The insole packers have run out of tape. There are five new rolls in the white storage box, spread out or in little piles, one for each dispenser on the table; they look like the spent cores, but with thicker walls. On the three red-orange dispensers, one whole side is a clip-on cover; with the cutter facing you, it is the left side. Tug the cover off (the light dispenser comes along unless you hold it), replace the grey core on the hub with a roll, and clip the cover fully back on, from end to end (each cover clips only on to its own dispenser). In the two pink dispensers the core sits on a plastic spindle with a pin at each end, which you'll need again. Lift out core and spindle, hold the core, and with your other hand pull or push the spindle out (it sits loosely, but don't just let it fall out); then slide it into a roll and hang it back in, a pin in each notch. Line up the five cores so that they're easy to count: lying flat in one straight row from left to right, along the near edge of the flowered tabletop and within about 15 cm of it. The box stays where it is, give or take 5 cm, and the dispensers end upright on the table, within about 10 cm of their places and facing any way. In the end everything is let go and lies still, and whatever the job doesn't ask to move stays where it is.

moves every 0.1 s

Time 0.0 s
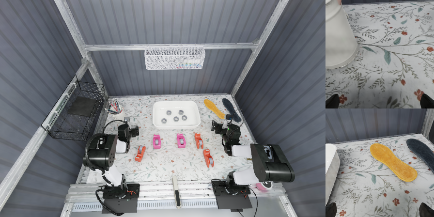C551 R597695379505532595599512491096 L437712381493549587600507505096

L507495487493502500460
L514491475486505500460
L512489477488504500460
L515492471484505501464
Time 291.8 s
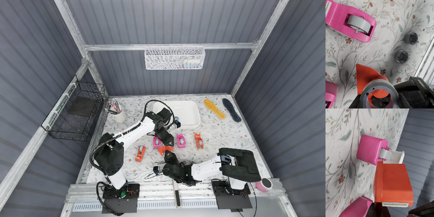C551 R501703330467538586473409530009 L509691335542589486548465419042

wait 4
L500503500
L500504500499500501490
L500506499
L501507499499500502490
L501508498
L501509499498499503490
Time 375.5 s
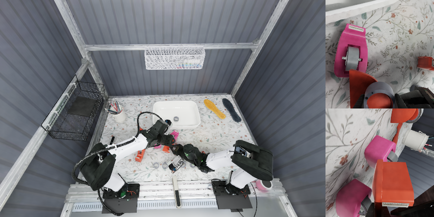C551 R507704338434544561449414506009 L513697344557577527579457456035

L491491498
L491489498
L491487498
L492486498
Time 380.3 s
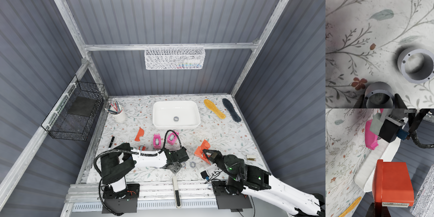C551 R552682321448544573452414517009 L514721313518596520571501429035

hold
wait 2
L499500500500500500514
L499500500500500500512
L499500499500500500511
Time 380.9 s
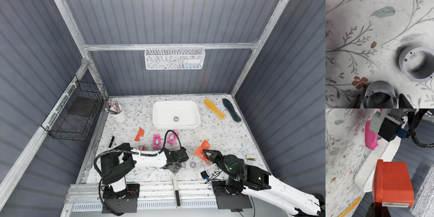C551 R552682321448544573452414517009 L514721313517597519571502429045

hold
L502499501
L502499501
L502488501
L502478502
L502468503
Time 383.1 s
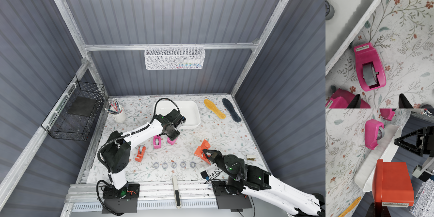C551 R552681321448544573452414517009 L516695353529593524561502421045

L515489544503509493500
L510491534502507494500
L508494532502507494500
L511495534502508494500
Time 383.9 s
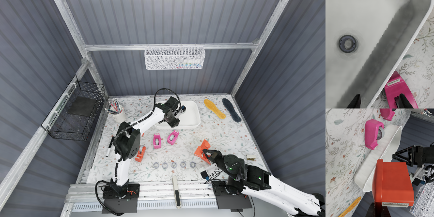C551 R552681321448544573452414517009 L519695376535590525554502416045

L513500543502508493500
L509500532502506494500
L507505530501507494500
L508509529501508494500
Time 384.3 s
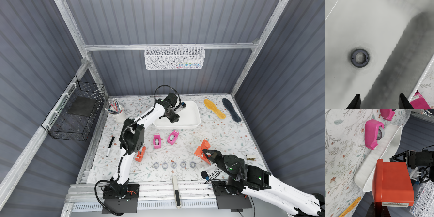C551 R552681321448544573452414517009 L521698387538589525551502414045

L511510536503508493500
L507517533502507494500
L505517526502506494500
L508513522502506494500
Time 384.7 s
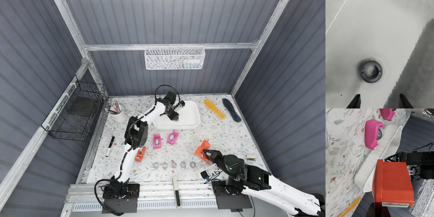C551 R552681321448544573452414517009 L521706395540589523548501412045

L510508520503506493500
L510503519504505493500
L508499515503504493500
L507499512503503494500
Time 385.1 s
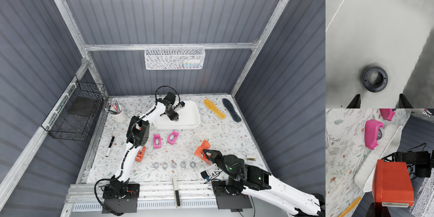C551 R552681321448544573452414517009 L522709398542588523546501411045

L507499511503503494500
L507502510503503494500
L506505509502503495500
L505509507501503495500
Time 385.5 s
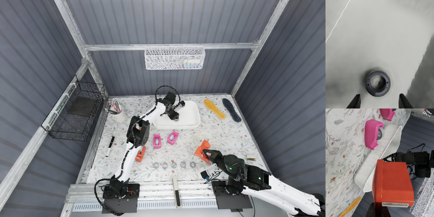C551 R552681321448544573452414517009 L523709399543587524546502411045

L504510506501502496500
L504508505501502496500
L503505505501502496500
L503503506501502496500
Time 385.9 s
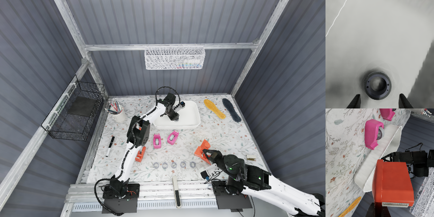C551 R552681321448544573452414517009 L523711400543587524546502411045

L503502505500502496500
L503502505500502496500
L503502504500502496500
L503499504501501497500
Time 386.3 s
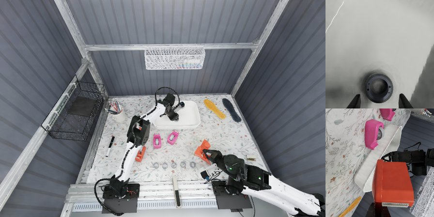C551 R552681321448544573452414517009 L523713400545586523545501411045

L503496503
L503496501
L501497500
L501498500
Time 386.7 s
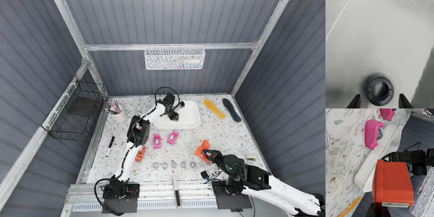C551 R552681321448544573452414517009 L523712401547585524544501410045

L500498500
L500498500
L500498500
hold
L500498500
L500498500
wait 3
L501504499500500500509
L502510499500501500509
L501514500500500500505
L500519500
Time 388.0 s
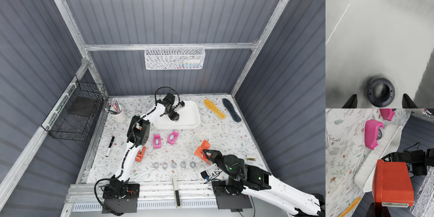C551 R552681321448544573452414517009 L524712402548584525544501410053

L500520498
L499522497
L499522498
L499523498
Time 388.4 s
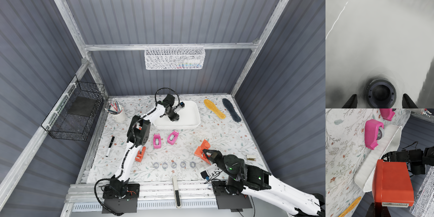C551 R552681321448544573452414517009 L524715402548584525544502410053

L499522498
L499523497
L498524497
L498522497
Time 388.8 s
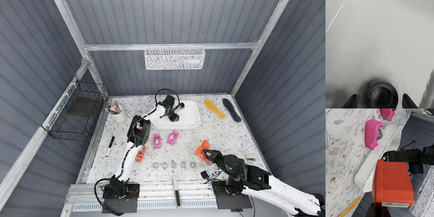C551 R552681321448544573452414517009 L524717402548584525544502410053

L498519497
L498517496
L498516496
L498516496
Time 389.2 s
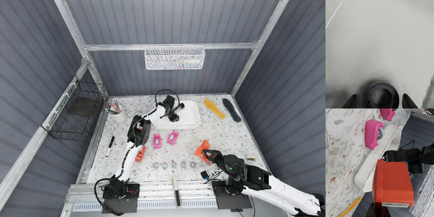C551 R552681321448544573452414517009 L524718402548584525544502410053

L498515497
L498514497
L498510497
L499504498
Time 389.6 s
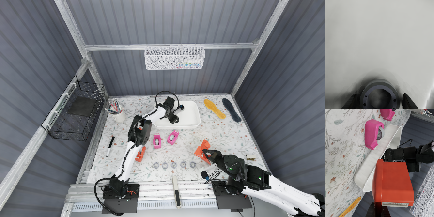C551 R552681321448544573452414517009 L523722401547585524544500410053

hold
L501497502
L500498501
L500498501
L500498501
L500498501
L500498501
L500498501
L501498501
L501498501
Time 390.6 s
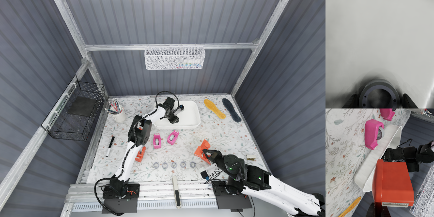C551 R552681321448544573452414517009 L523722401547585524544501410053

L501498501500500500460
L500498501500500500460
L500498501500500500460
L500500500500500500460
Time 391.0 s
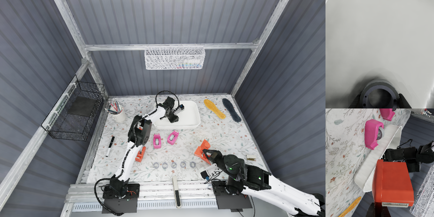C551 R552681321448544573452414517009 L524721401547585524544501410042

L500500499500501500460
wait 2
R486499506500498501492 L500496499
R472498511499495501492 L501492499
R460497516499494501492 L501488499
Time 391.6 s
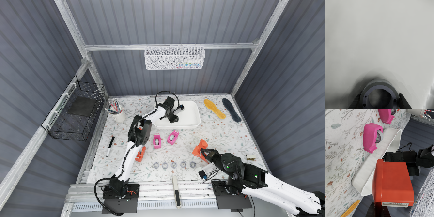C551 R548683323447546571449416517009 L524721401547585523544500410042

R468495513500495502492 L501488500
R465492513502494506492 L501487499
R463491515503494508492 L500485498
R457496517502493508492 L501481498
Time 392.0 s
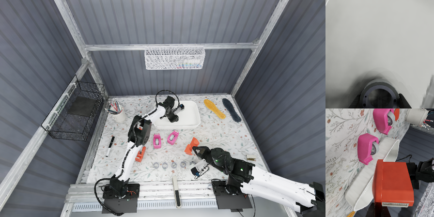C551 R537685327443548567448416516009 L523720401546586523544500410042

R468500514501495505492 L501481499
R468501513502495506492 L497471491499496498490
R467499514503494507492 L494462483496492496490
R461504517503494507492 L491451475494489495490
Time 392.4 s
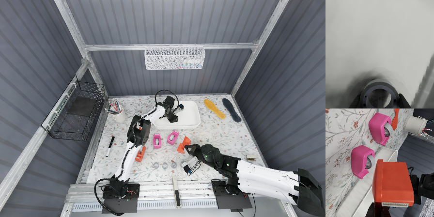C551 R527689331440549563448416515009 L522717398545587521547496412042

R470504514502495505492 L494452480496490494490
R471504513502495506492 L494454476496489493490
R470500514504495509492 L493462469494488493490
R465508516503495507492 L490465461491487493490
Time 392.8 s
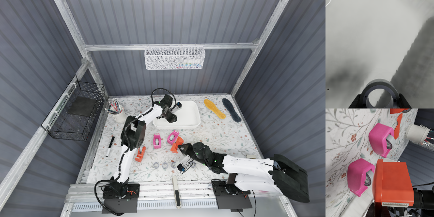C551 R518696334437550559447416514009 L518708390545587520557490418042

R476507512502496505492 L496469473495490494490
R478505511503497506492 L497466474496490493490
R477505512503497507492 L494468469494489493490
R474516513502496505492 L489469460491487493490
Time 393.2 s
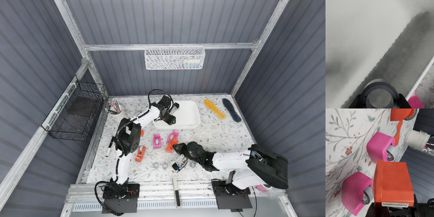C551 R511702337434549557448415512009 L515702381546587520565483426042

R482513509501497504492 L494471471494490493490
R491501506502498504492 L494471469495490493490
R496490504503499505492 L493475465493489493490
R499491504502500504492 L489477456491488493490
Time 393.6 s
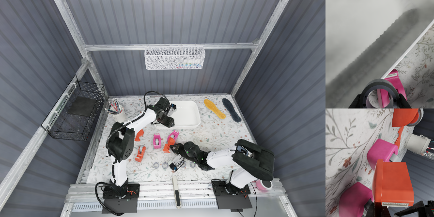C551 R507705338431547556450414510009 L512696372547586519571475434042

R501495503 L494477469494491494490
R502498502 L494477467494490494490
R502499501 L493482463492488494490
L491486455490487494490
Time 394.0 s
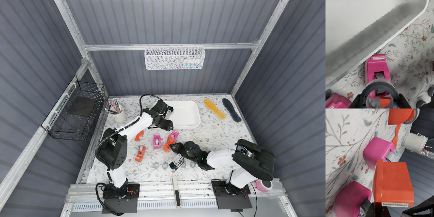C551 R507704339431545556451413509009 L509691362549586517576468444042

L493486457491487494490
R502501500 L496489463492488494490
L497494468492489494490
L498497474494490495490
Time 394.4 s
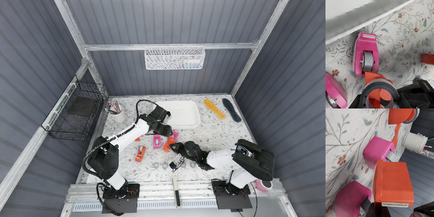C551 R507704339431545556451413510009 L507690350549586515581461455042

L499497479496491495490
L502497486498494496490
L504499492500496496490
R501501499 L504500496501497497490
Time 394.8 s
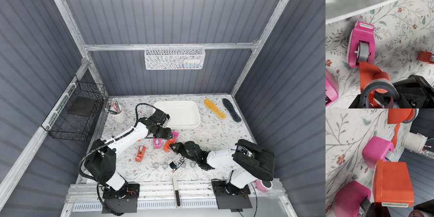C551 R507704339430545556451413509009 L508691346550585514582458461042

R501502499 L504503497501498498490
R501502499 L504503498502498498490
R501502499 L504504499502498498490
L502505498
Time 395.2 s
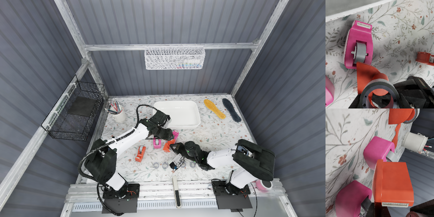C551 R508704339431545556451413510009 L509692346552584514582457462042

L501503499
hold
hold
L499502499
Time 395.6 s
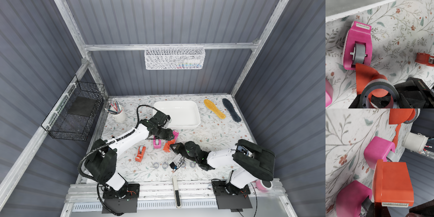C551 R508704339431545556451413510009 L510692346552584515582456462042

L499502498
L499501499
L499498500
L500496501
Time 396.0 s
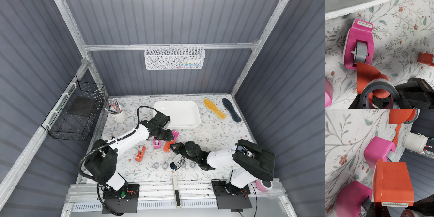C551 R508704339431545556451413510009 L510694346551584515582457463042

L500495500
L500496500
L500498499
L500500499
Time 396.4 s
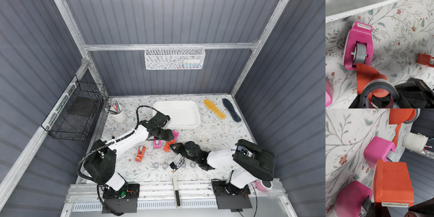C551 R508704339431545556451413510009 L510692346552584517582457462042

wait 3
L501501500
L502502500499501501490
L502504500
L503505500499502502490
L504506501499502502490
L504507501499502503490
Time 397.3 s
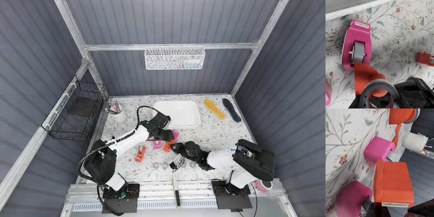C551 R508704339431545556451413510009 L510693345552584516582457462042

L504508502499502503490
L504507503
L504506503
L504506504
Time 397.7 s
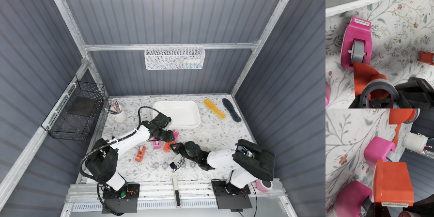C551 R508704339431545556451413510009 L511695344551585515582458461042

L505506504
L505506504
L505506504
L504507503500500500490
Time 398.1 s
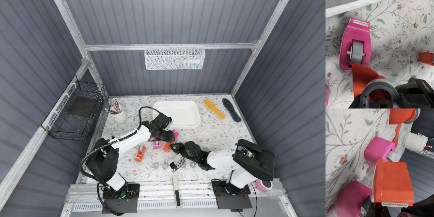C551 R508704339431545556451413510009 L511695345551585515582458461042

L504508503
L503509502
L502511501500500501490
L502512500
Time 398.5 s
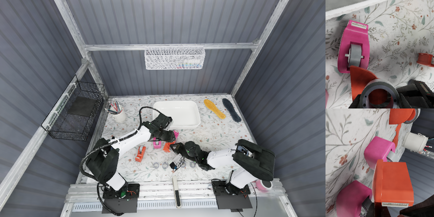C551 R508704339431545556451413510009 L512695345552584516581458460042

L501512500503498500490
L502510500505496498490
L502508500508495496490
L503501502510494495490
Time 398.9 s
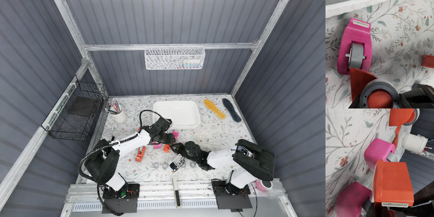C551 R507704338430546555451413510009 L512699344552582522582459460042

L503500503510494494490
L503500503510494494490
L503501503510494494490
L503501504510493494490
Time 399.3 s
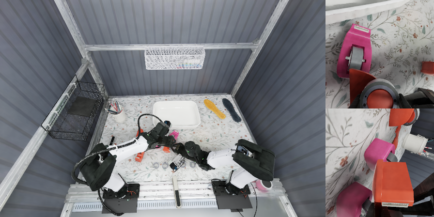C551 R507704338430546555451413510009 L513700344555576534582458460042

L502500504507495496490
L502499504504497498490
L502498503
L502498502
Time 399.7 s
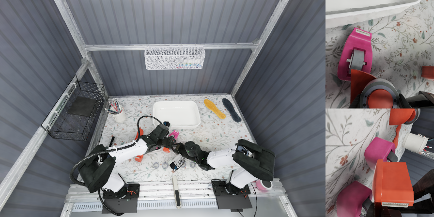C551 R508704338431546556451413510009 L513700344556574538582458461042

L502499502
L502499501
L502499501
hold
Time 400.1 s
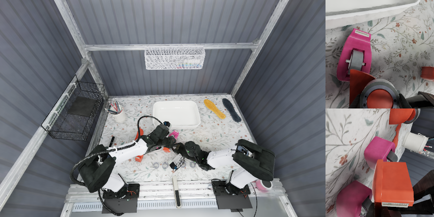C551 R508704339431545556451413510009 L513699345556573539582458461042

hold
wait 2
L500500501500500500514
L500500501500500500513
L500500501500500500512
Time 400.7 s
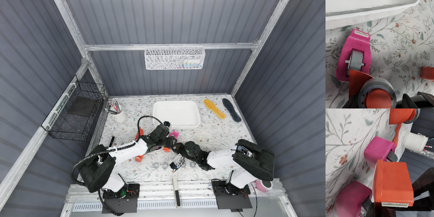C551 R508704339431545556451413510009 L513699345556573539582458461053

hold
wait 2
L497495501
L494489501
L491484501
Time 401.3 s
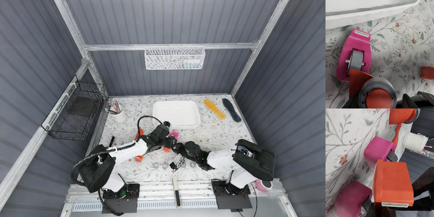C551 R508704339431545556451413510009 L513699344556573539582458461053

L489480501
L476479503497501504500
L465482503494502509500
L456486503492503513500
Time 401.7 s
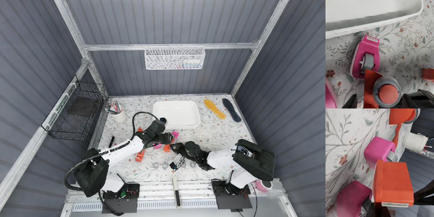C551 R508704339431545556451413510009 L506693348552576539584460464053

L464493496492504512500
L463500493490505513500
L460503494489506513500
L453502500489505514500
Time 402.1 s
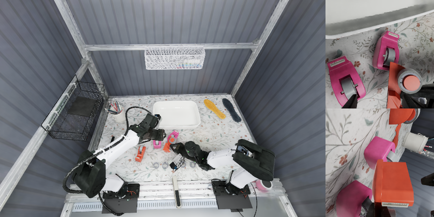C551 R508704339431545556451413510009 L494691351543583534588468466053

L464503498490505512500
L466509496489506513500
L464512497487507513500
L457512502487506514500
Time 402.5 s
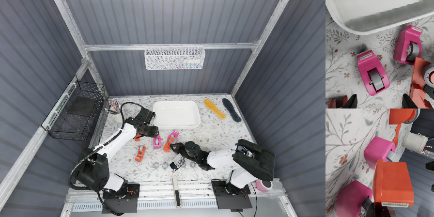C551 R508704339431545556451413510009 L483692354533590527591476467053

L464509501489505511500
L467511499489506511500
L465512501489506512500
L459515507489505513500
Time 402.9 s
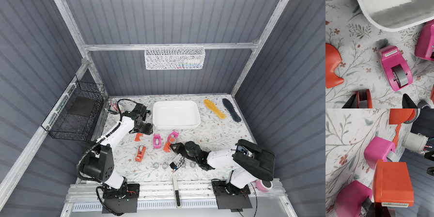C551 R508704339431545556451413510009 L472694358525595519593483467053

L465512504490504511500
L468516503490504512500
L470519506489504513500
L466524511488504514500
